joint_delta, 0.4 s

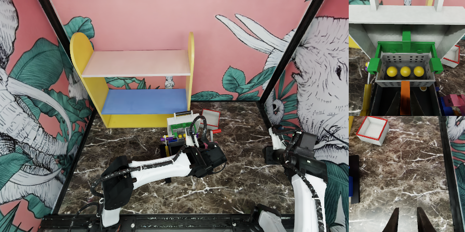R joints -23 50 55 -56 -15 -17, 238 -355 221, 64 -1 -77, 0 -100 1, 23. L joints -68 109 90 -50 -62 -67, 291 -23 204, 87 18 -45, 20 -98 0, 11. Camera -112 36 878, 64 0 -77, -1 -100 0

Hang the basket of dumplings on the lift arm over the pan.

R500500500500500500501 L503501496510506511489
